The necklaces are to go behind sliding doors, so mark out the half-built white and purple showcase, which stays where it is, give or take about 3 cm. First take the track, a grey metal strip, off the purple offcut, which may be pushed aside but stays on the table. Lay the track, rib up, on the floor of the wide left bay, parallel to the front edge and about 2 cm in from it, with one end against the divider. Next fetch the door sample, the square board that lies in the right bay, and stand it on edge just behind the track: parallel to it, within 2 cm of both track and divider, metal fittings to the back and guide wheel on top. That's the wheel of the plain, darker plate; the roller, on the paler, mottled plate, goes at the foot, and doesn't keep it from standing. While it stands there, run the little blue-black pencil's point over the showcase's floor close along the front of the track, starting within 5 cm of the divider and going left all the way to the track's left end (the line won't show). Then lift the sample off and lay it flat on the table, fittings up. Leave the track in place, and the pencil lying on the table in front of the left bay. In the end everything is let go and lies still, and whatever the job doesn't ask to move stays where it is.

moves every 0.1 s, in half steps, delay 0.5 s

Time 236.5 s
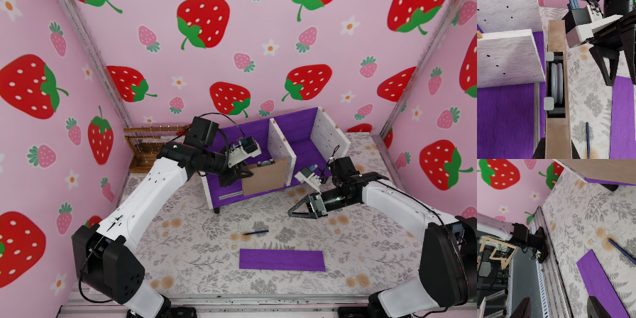C551 R534666333408536486522580556045 L507644356575563521523504403015

R473586502536480476494 L501470534504500490490
R470590505540480475494 L502472518504502490490
R473590508543480475500 L504470498504504490490
R472590509545480476500 L510466493505506489490
R473590511545480476500 L511464494507506487490
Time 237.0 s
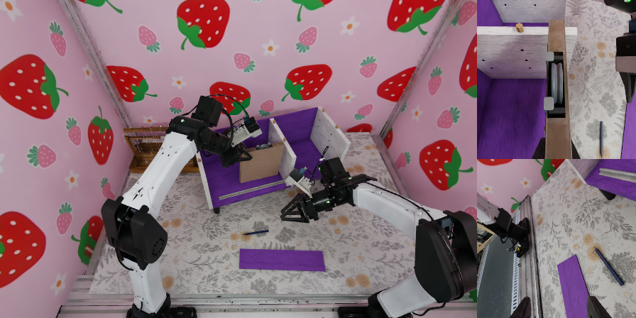C551 R528672334411543485518563575045 L506643371570568521530499405015

R475592509546482475500 L510464496507506487490
R479590510543484475500 L510464496507506487490
R485586510538486475500 L510466496505506489490
R489580512533490477500 L507470496507506490490
R500570508521494478500 L506478497504504493490
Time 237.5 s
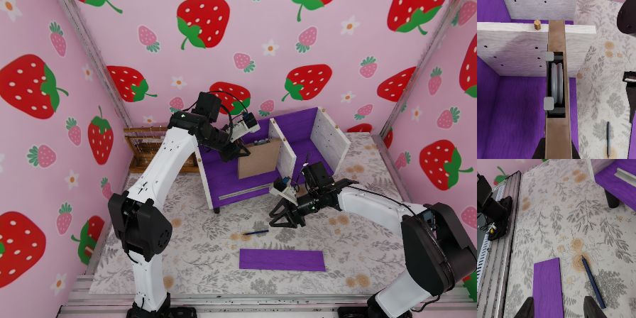C551 R520680335416551485507537592039 L505644374569569522532499405015

R503564506516496480495 L500490497
R504564504514498480495 L500492497
R501566501512498478500 L499494499
R501566499511496480500 L499494499
R503566500509498479500 L499494499
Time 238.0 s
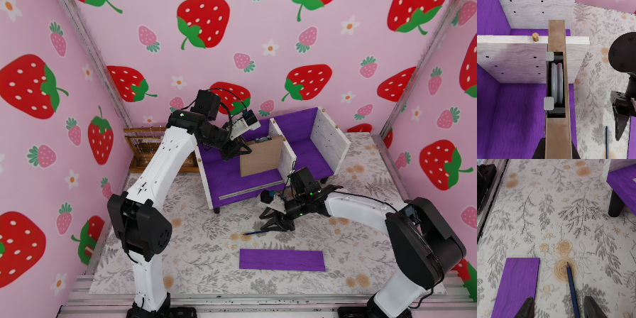C551 R514687336419558490497513599039 L507640374573565522530499404015

R504566501511498480500 L499494499
R507562498507500481500 L499494499
R511558497502502480500 L499496499
R516554498498504482500 L499496499
R516552498495504482500
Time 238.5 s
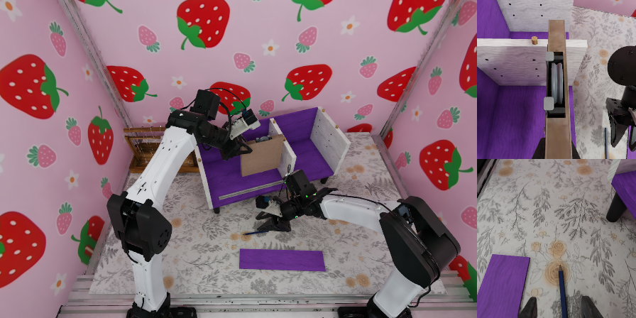C551 R511690336421561493492502600035 L507640374573565521529499404015

R515550495495504482500
R515550495495504482500
R514544494495504485500
R511530494494502489500
R508516494496502493500
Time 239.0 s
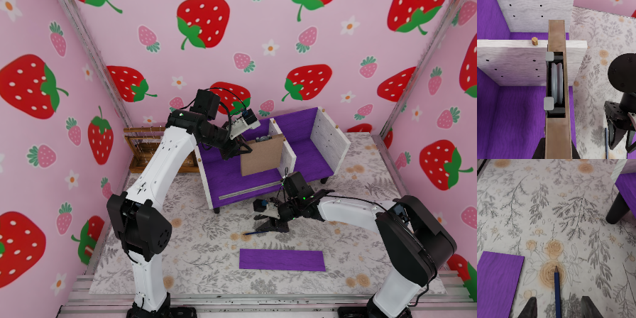C551 R510691337422562494490497599035 L507640374573565522529499404015

R506506497
hold
hold
hold
hold
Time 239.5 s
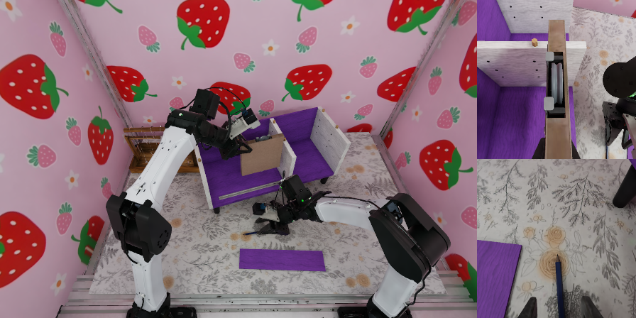C551 R512698336426567494492499600035 L507639374573564522529500404015

R499514504500494500500 L513514515511500497490
R497530509501488501500 L525526532522500491490
R497542509500486503500 L525556523515502493490
R493536510502488504500 L517580514504500498490
R489516514504492507500 L514578505497500500490
R488502519507494510500 L511570497496500502490
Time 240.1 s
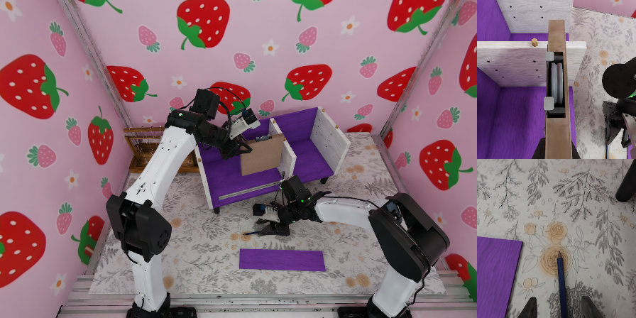C551 R513698336427568494492499600035 L507639374573564522529500404015

R486500520506496511500 L510558496496500502490
R491502519504498510500 L507548493496500502490
R492506517503500508500 L504546490494500503490
R496506516502502504482 L505536491
R498508514501502501482 L505526491
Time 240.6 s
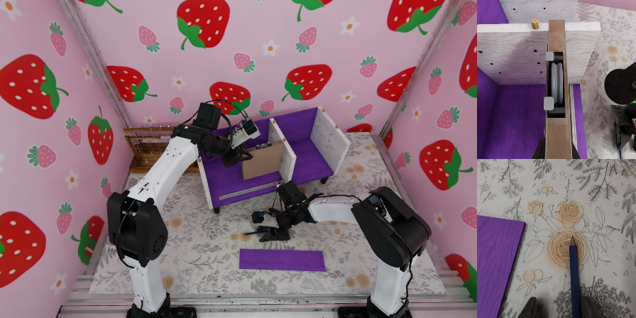C551 R513708334430570488485502599035 L507652375574563523529502404015

R500508514501502501474 L507516496497500500514
R502508516503502500483 L507514496500500500505
R502508516503504500495 L508514494499500499522
R502508516501504499495 L504532490492498503514
R505478515501506499495 L501554490485498507510
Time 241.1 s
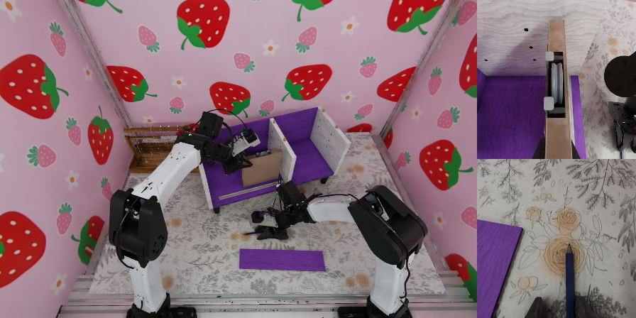C551 R512708335427567487483501599018 L507658374573564522529500404015

R509448514499508499495 L497564489479496510500
R507442510497506500495 L497564489479496510500
R516424512489516506495 L497564489479496510500
R522412515479526513495 L497564489480496512500
R527410518471534516495 L496560490482498510500
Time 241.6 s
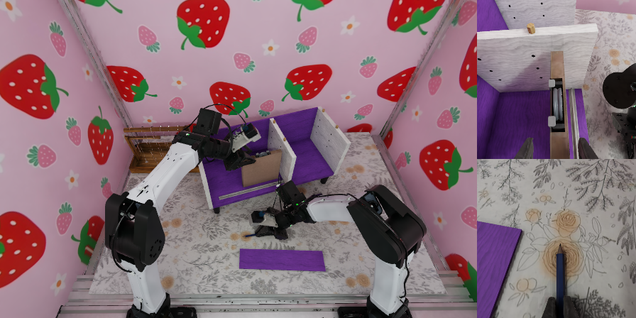C551 R511708336426567487483500598006 L509651376577558526528507404037

R529412513464536521495 L494550494485498510500
R526422505460536522495 L493540499489496509500
R524428498457536522495 L493530502492496506500
R523432497455536524495 L496516502
R518430498458538527495 L499504501
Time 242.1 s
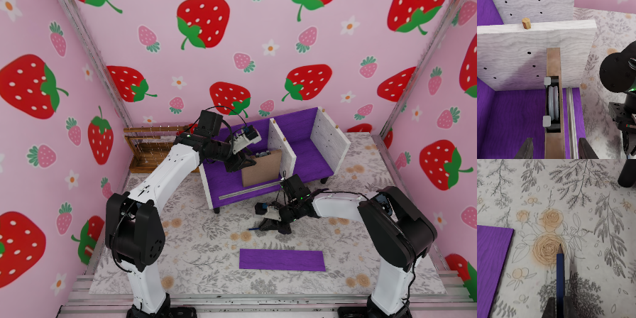C551 R515702340426567492493504600006 L509653374577559525527505404037

R516432501461538526495
R511434503464538526495
R507434504465538528495
R506438506465538528495
R504442504465538528495
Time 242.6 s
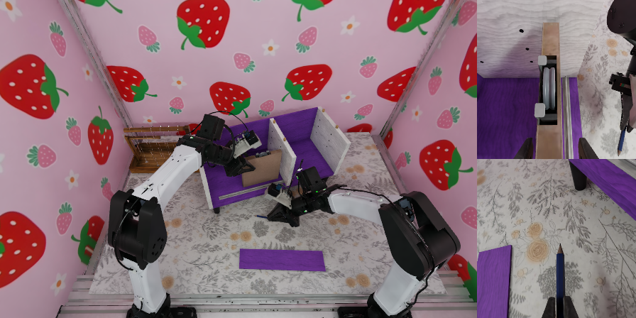C551 R523692344420559499520529594006 L509659374574564522529500404037

R502442507468538528495
R500444506468538528495
R499446507470538526495
R499448510471540525495
R500450511472542523495
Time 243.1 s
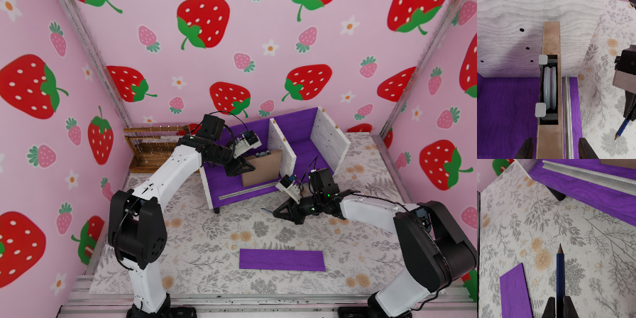C551 R527688345416553508540552576006 L509659374574564522529500404037

R502450513472542523495
R502450513472542523495
R502450513472542523495
R500452511472542523495
R499454510472542523495
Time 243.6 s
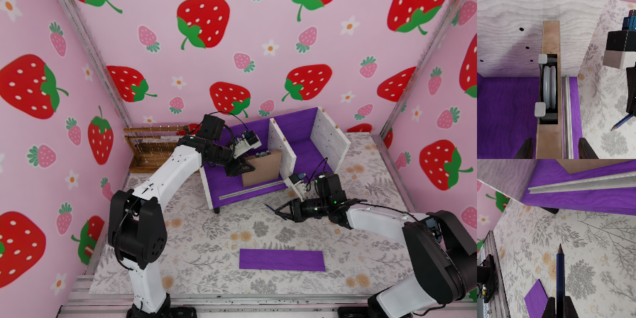C551 R528685345414548517549570552006 L509659374574564522529500404037

R499454510472542523495
R502454510474542522495
R503454508474542522495
R503456508474544522495
R504460507471544522495
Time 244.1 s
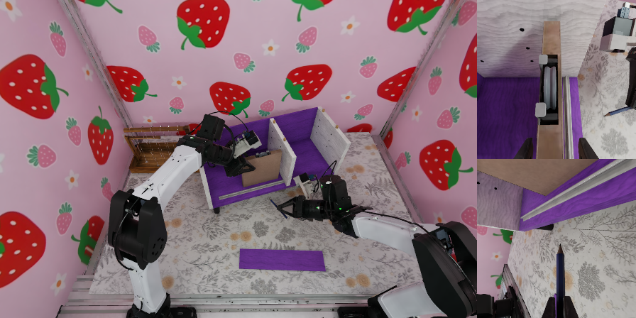C551 R530683347417546530553582521006 L509659374574563522529500404037

R506464506469544523495
R509466505468544522495
R509468503467544521495
R509468503467544521495
R509464505469544521495
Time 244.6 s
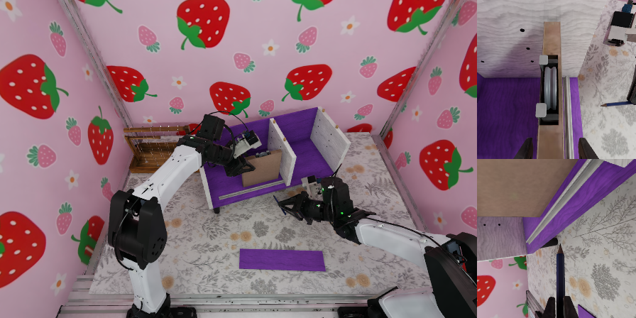C551 R531679349423547543546588487006 L509659374574563522529500404037

R507456510469544521495
R501454528474544522495
R495456540475542520495
R495464534483530517495
R492478531490518510495
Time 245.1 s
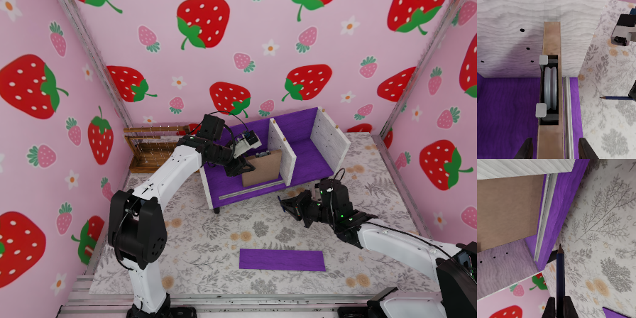C551 R533679349432552551531584456006 L509659374574563522529500404037

R492484526496510507495
R489480529502506507495
R489472529504504507495
R488468527507502507495
R489464529510502507495
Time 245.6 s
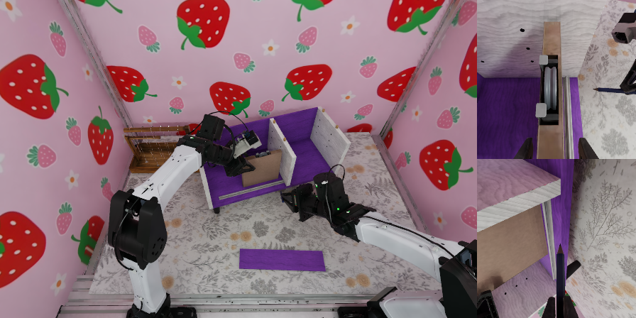C551 R533677354439556556514577438006 L509659374574563522529500404037

R492466528510502507495
R492466528510502507495
R491462527512502508495
R491458521512502508495
R492456517513502510495
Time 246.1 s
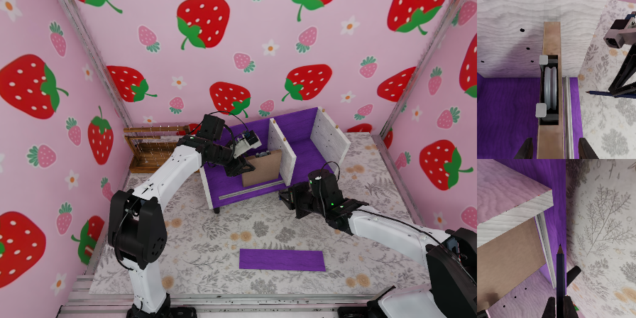C551 R531679358441559555514575435006 L509659374574563522529500404037

R493456516513500510495
R493458516512500508495
R492458514512500508495
R492462512512500508495
R493472507507500507495
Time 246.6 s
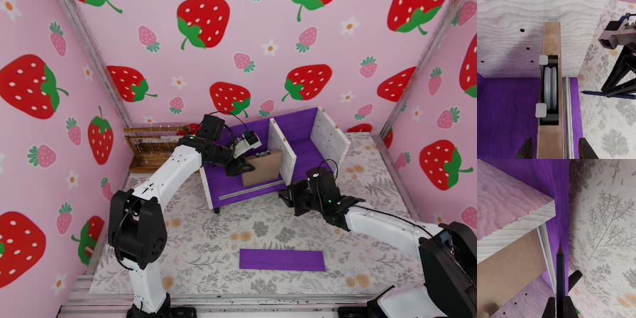C551 R531680359441559555513574434006 L509659374574563522529500404037

R496480502504500504495
R499486499
R499488499
R499492499
hold
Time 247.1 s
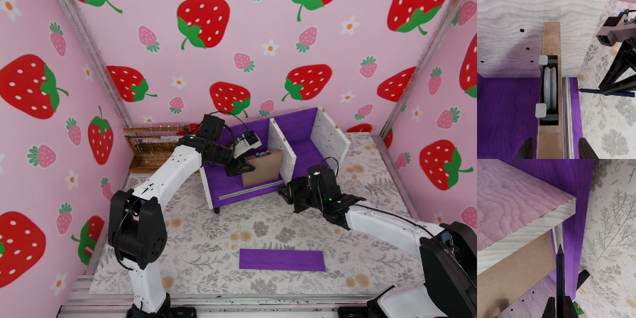C551 R531677361440556557512577437006 L509659374574563522529500404037

hold
hold
hold
R500510511504500501495
R502516524507502504495
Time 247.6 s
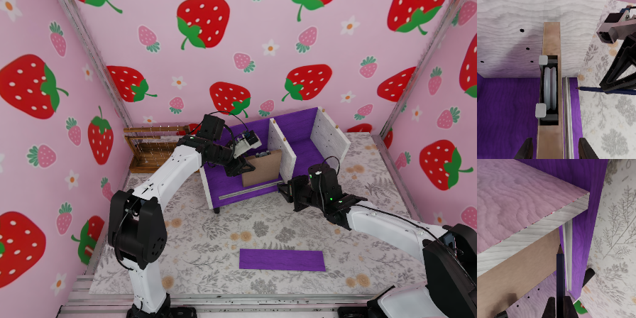C551 R531675362440554558510578438006 L509659374574563522529500404037

R508538518501502501495
R516568507491502495495
R518578490486502492495
R517576483484500490495
R515558487488502492495
R514548494491504495495
R488542486491498495495
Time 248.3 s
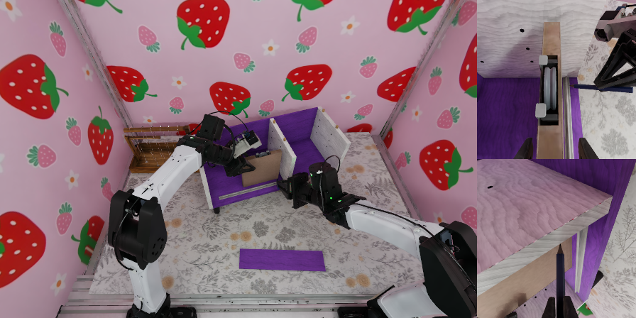C551 R530674365439550561508581441006 L509659374574563522529500404037

R463542475491492495495
R443542470491488495495
R431536468494486494495
R432526476496488496495
R432522479496490496495
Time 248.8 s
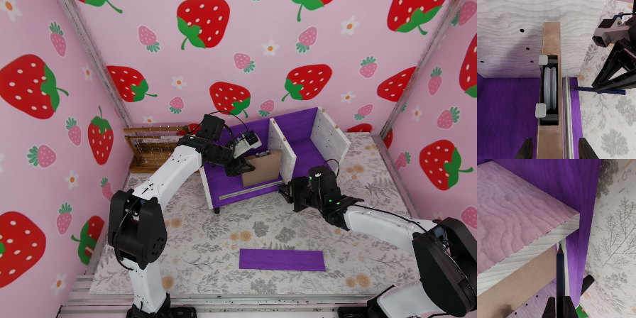C551 R531679364440553560508578439006 L509659374574563522529500404037

R432522479496490496495
R433524478497490494495
R436526478497490494495
R436528478496490493495
R436528478496490493495
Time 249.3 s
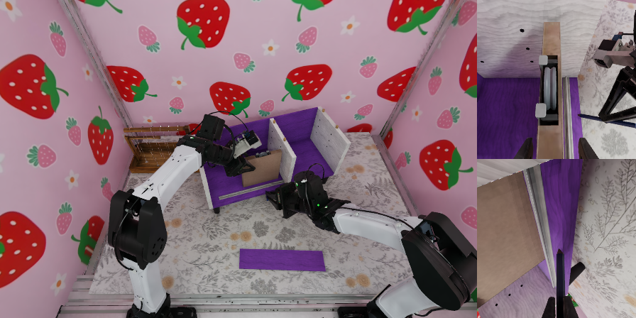C551 R520682358435555552515577438006 L509659374574563522529500404037

R436528478496488493495
R436534475494488492495
R437538473493488490495
R438540472493488490495
R440542470494488489495
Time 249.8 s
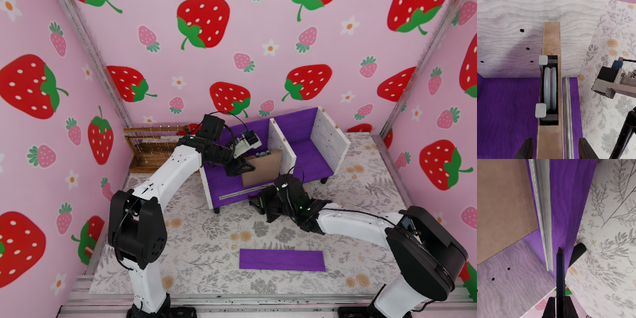C551 R505681353430555546521577440006 L509659374574563522529500404037

R437538473496490490495
R436536475496490490495
R459536483496494490495
R484540490496498490495
R513516495497502492495
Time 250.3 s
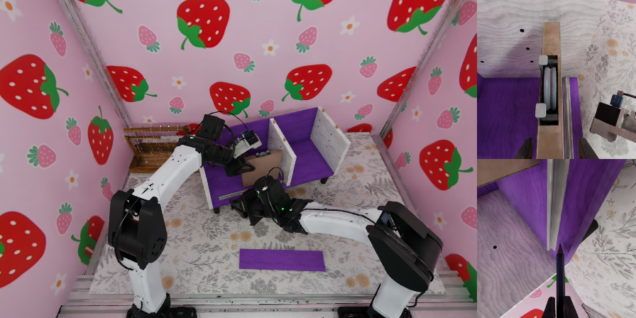C551 R490680349425553539526578443006 L509659374574563522529500404037

R524488495498506496495
R551486485500510492495
R576484475503512491495
R593502469502514486495
R577536477508510472495
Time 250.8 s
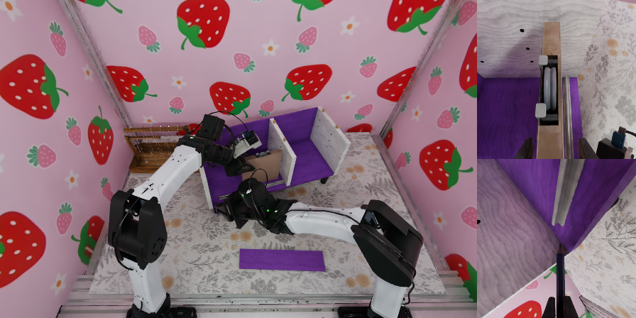C551 R479679345422553534529579446006 L509659374574563522529500404037

R559558484516506457495
R546574492523502447495
R545580490524498440495
R546578492527494437495
R548578496528494436495
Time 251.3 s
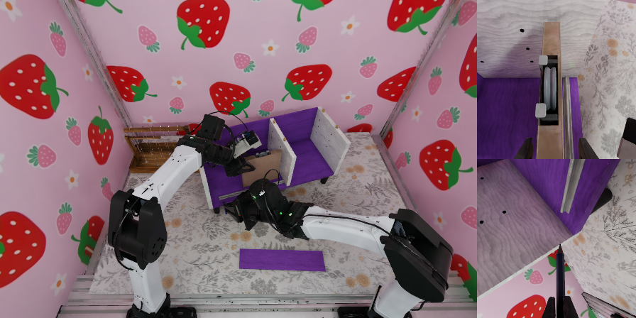C551 R489672341424551540527581447006 L509659374574563522529500404037

R547576497528494436495
R544576497528492433495
R544578497527492431495
R544574500527490431495
R544568503527490431495
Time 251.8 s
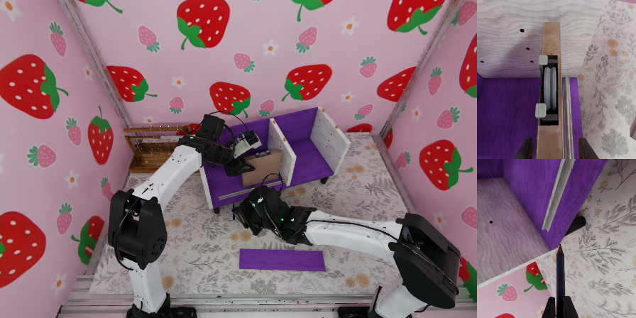C551 R495678341438562549547578460006 L509659374574563522529500404037

R544564503525490433495
R544562503525488433495
R547562500525488433495
R547560500525488430495
R545560499525488430495
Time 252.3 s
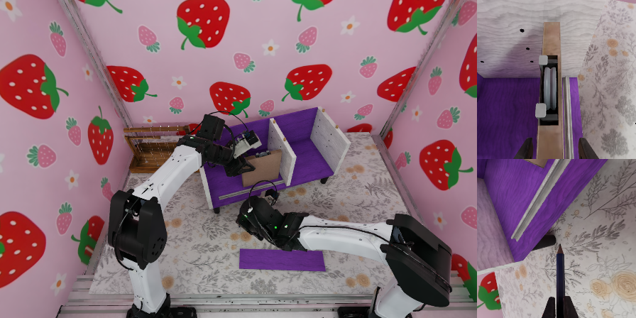C551 R499685340454569556570567474006 L509659374574563522529500404037

R538548500517490444495
R540544502516492449495
R538540503516492452495
R535542501516492452495
R531540496510494457495
